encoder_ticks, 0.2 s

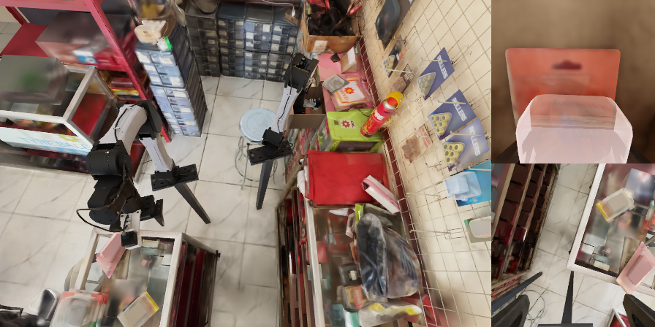R joints -13 76 99 -85 -5 -11, 271 -276 594, 46 -1 -89, -2 -100 0, 92. L joints 136 123 61 -24 8 61, -234 482 191, 5 13 -99, 96 -28 1, 75. Camera 466 -26 1313, -39 11 -91, 28 96 0
1897,2913,3178,1077,1989,1923,92,3593,3453,2742,1779,2138,2742,75

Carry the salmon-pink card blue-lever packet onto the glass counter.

1897,2913,3178,1077,1989,1923,92,3612,3335,2770,1651,2169,2766,65
